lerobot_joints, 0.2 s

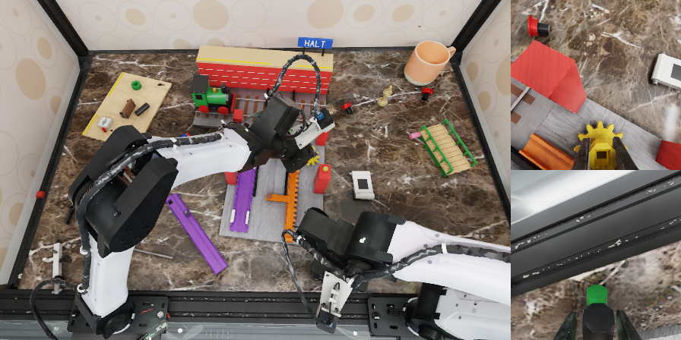R joints 62 76 38 -52 -3 -97, 78 -134 36, -6 3 -100, 35 94 0, 35. L joints -44 123 80 -4 15 15, 362 -107 51, 28 -65 -71, -91 -41 1, 20. Camera -3 5 702, 43 3 -90, 1 -100 -3
{"right_j1.pos": 62.5, "right_j2.pos": 75.8, "right_j3.pos": 38.3, "right_j4.pos": -51.7, "right_j5.pos": -2.7, "right_j6.pos": -97.5, "right_grip.pos": 38, "left_j1.pos": -43.7, "left_j2.pos": 122.6, "left_j3.pos": 79.7, "left_j4.pos": -3.9, "left_j5.pos": 15.5, "left_j6.pos": 15.4, "left_grip.pos": 21}

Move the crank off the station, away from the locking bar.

{"right_j1.pos": 62.3, "right_j2.pos": 76.4, "right_j3.pos": 38.5, "right_j4.pos": -51.6, "right_j5.pos": -2.9, "right_j6.pos": -96.8, "right_grip.pos": 39, "left_j1.pos": -43.7, "left_j2.pos": 122.6, "left_j3.pos": 79.7, "left_j4.pos": -3.9, "left_j5.pos": 15.5, "left_j6.pos": 15.4, "left_grip.pos": 0}
